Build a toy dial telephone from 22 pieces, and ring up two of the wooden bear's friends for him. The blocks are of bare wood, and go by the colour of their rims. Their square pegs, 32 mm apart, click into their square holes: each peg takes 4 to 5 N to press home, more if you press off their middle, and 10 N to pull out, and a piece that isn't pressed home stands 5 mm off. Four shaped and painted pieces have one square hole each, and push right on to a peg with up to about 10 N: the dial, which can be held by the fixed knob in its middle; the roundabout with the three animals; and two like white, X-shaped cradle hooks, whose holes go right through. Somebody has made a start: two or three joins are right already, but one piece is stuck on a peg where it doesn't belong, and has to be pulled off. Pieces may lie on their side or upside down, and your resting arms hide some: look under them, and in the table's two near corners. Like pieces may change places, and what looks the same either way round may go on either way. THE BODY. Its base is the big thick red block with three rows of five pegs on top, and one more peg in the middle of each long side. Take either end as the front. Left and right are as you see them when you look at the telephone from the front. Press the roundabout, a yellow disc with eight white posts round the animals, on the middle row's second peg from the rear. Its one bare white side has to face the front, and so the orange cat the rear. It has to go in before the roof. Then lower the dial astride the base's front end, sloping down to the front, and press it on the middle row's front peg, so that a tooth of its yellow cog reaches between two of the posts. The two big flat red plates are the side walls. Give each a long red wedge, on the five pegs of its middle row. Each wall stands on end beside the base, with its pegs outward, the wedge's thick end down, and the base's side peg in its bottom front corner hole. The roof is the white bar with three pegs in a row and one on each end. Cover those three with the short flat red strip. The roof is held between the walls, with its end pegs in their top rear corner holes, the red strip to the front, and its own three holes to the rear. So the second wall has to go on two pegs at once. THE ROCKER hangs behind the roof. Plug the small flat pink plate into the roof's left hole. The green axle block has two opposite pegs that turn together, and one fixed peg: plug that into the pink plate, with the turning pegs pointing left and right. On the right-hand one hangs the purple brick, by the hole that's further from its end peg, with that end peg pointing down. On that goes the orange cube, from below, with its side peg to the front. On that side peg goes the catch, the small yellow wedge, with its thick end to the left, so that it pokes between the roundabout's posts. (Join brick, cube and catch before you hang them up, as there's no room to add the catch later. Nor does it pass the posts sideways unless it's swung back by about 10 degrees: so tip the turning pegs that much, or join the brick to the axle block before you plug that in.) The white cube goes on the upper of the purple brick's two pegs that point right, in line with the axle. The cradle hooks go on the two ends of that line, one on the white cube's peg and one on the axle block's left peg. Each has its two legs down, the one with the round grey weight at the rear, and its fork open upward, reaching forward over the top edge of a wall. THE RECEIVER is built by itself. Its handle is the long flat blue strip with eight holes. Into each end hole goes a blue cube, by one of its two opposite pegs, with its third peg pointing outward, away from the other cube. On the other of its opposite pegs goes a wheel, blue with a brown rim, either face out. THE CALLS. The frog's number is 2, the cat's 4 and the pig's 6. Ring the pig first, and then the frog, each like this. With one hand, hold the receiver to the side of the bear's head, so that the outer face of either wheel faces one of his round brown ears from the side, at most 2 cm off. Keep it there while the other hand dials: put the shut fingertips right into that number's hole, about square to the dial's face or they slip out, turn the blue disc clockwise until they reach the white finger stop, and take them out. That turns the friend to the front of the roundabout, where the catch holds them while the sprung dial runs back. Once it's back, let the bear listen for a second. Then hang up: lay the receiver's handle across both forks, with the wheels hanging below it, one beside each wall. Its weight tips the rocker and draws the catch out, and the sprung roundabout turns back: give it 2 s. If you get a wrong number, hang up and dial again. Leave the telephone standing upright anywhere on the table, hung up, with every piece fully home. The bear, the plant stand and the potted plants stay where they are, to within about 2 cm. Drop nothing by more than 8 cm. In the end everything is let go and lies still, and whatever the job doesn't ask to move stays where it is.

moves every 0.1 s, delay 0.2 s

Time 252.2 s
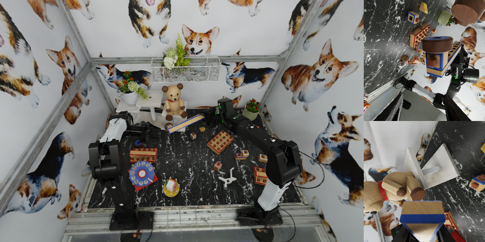C549 R534666406438549561532587463031 L473671379593534513524417550052

R546508480506493479490 L518530500519505514500
R535510479504493482490 L511526505517503512500
R533511474504492480490 L510528508519503513500
R534513471504491477490 L511528511523504513500
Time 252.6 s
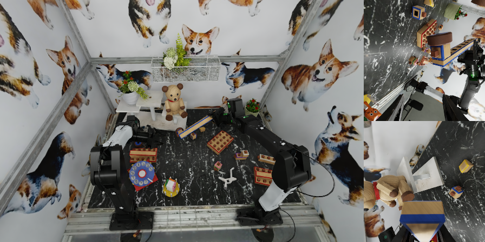C549 R547665404444555562548583470031 L481678374591539510533414538050

R532516466503491476490 L513531511526505514500
R529514465503492477490 L515531513528507515500
R522515469502493480490 L513528517530506515500
R519516472501494482490 L512527519531506514500
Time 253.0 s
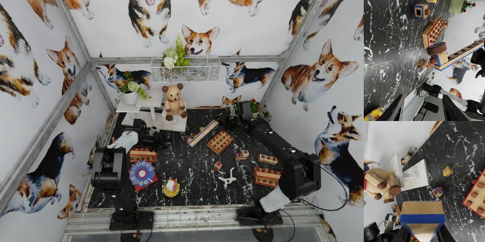C549 R555665396450561562565574479031 L487686372589544510542412521050

R514516479500495486490 L511527520531506514500
R510516482499496488490 L512525521532506513500
R507514487498498492490 L512524522532505513500
R506512491498499494490 L512526522532505513500
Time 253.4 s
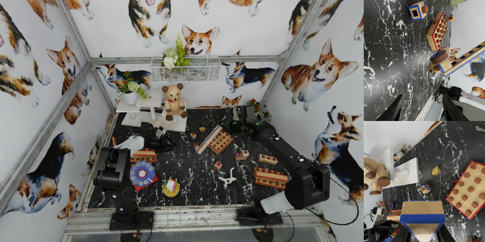C549 R559665390456565562576564486031 L494693372586549512550414495050

R504511492498499496490 L512527522531504513500
R503510493498499497490 L512526523531504512500
R502510492497499498490 L512525523531504512500
R502510493497500498490 L512522524532504511500
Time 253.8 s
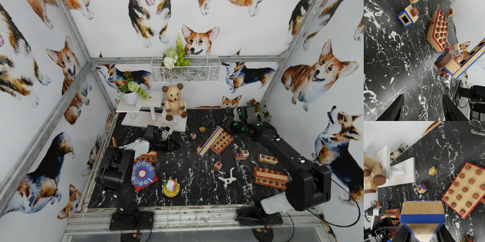C549 R560666389458567562578561487031 L500698372584552517555422469050

R502510493497500498490 L512519525532503511500
R502509493498500498490 L512516525533503510500
R502509493 L512514525533502510500
R502509493 L511512526533502509500
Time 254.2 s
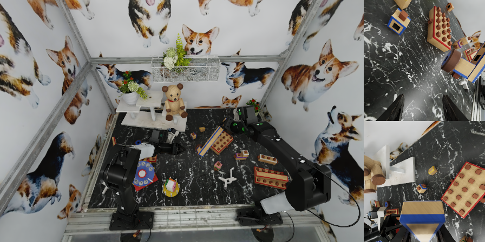C549 R560666389458567561578561487031 L506704374582553522556437446050

R501509493 L510510528533502508500
R501509493 L510507530534501508500
R501509493 L507504537534501507500
R501508493 L505502543534501506500
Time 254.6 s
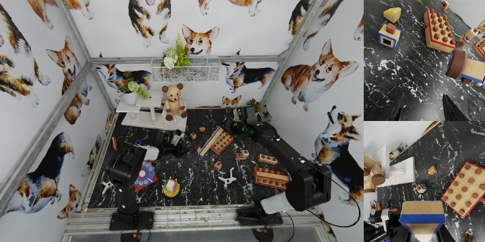C549 R560666389458567561578561487031 L511707376581551529553456428050

R501508494 L499500550531499505500
R501506495 L498494552528498504500
R502505496 L495490550524497503500
R501505496 L492491542519496502500
